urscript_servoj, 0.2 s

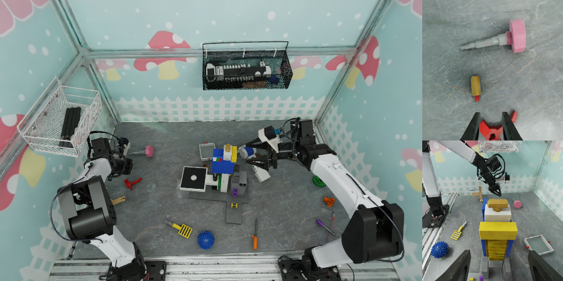R joints 9 85 70 -27 -69 -41, 317 -91 289, 11 96 -24, 99 -11 1, 67. L joints 21 99 64 -25 16 26, 400 412 84, 54 -7 -84, -14 -99 -1, 28. Camera -121 48 892, 63 -1 -77, -1 -100 0
servoj([0.1643, 1.4831, 1.2175, -0.4797, -1.2057, -0.7234]) # right
rq_move(74) # right
servoj([0.3672, 1.7207, 1.1143, -0.4413, 0.2708, 0.4577]) # left
rq_move(180) # left

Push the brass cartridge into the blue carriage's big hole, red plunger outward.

rq_move(76) # right
servoj([0.3922, 1.7527, 1.0874, -0.3976, 0.2417, 0.4238]) # left
rq_move(181) # left
